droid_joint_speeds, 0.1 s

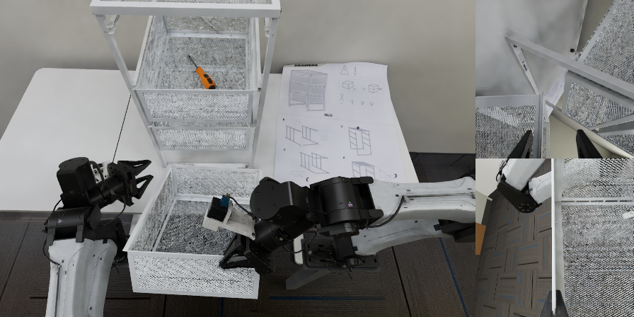R joints 93 61 62 -41 -19 29, -72 4 267, -36 71 -60, 83 -4 -55, 3. L joints 8 12 19 -43 41 -83, 177 225 149, 71 -55 -44, 52 -2 86, 45. Camera -166 -11 828, 50 -1 -87, 2 -100 2

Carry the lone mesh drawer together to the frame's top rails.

[0.00, 0.00, 0.00, 0.00, 0.00, 0.00, 1.00, -0.03, 0.05, -0.07, 0.04, 0.03, 0.02, 0.52]
